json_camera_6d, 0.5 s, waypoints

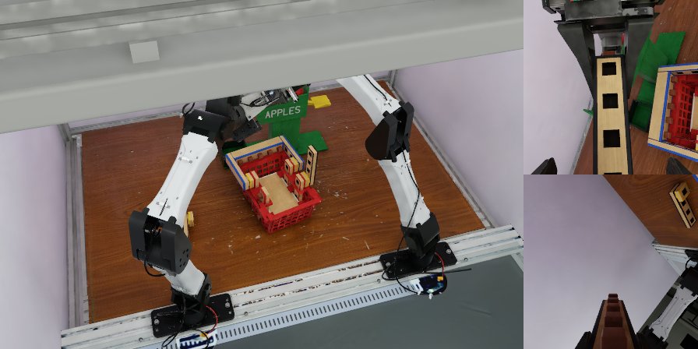R -6 -187 1293, -84 53 8, 54 84 8, 31. L -40 -156 1209, 25 -26 93, 50 86 11, 70. Camera 1164, 1 -67 -74
{"right": {"position": [-0.006, -0.187, 1.293], "rotation": [0.025, -0.114, 0.993, 0.540, 0.838, 0.083], "gripper": 0.031}, "left": {"position": [-0.040, -0.156, 1.209], "rotation": [0.830, -0.438, -0.345, 0.499, 0.859, 0.111], "gripper": 0.070}}

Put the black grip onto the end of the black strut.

{"right": {"position": [-0.007, -0.186, 1.295], "rotation": [0.025, -0.107, 0.994, 0.543, 0.836, 0.076], "gripper": 0.000}, "left": {"position": [-0.029, -0.165, 1.248], "rotation": [0.821, -0.460, -0.338, 0.519, 0.848, 0.105], "gripper": 0.072}}
